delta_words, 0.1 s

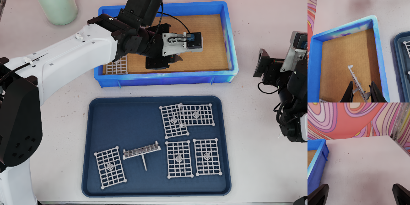R 319 622 416, 12 30 95, 99 2 -13, 96. L 44 599 409, 64 73 25, -6 38 -92, 28. Camera 725, -3 91 41, 100 3 0

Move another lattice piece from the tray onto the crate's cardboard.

R right 0 L right 4 down 7 near 38 tipnear 9 ccw 3 tipleft 7 open 1
